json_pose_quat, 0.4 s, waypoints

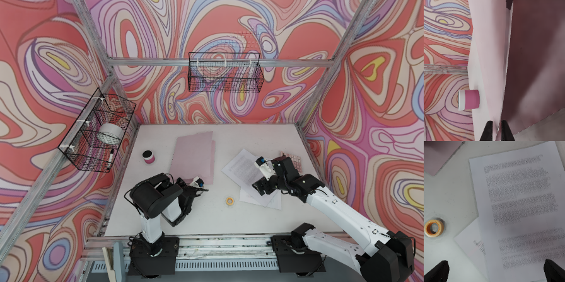R 240 -167 146, 47 33 -82, 56 -83 0, 88. L 297 226 41, 91 26 -32, -24 -29 -93, 9. Camera -115 72 873, 63 -2 -78, -2 -100 1
{"right": {"position": [0.240, -0.167, 0.146], "rotation": [0.091, -0.911, -0.282, -0.289], "gripper": 0.088}, "left": {"position": [0.297, 0.226, 0.041], "rotation": [0.425, -0.695, 0.419, -0.400], "gripper": 0.009}}

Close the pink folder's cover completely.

{"right": {"position": [0.240, -0.166, 0.146], "rotation": [0.091, -0.910, -0.282, -0.290]}, "left": {"position": [0.289, 0.228, 0.026], "rotation": [0.431, -0.686, 0.466, -0.356], "gripper": 0.022}}
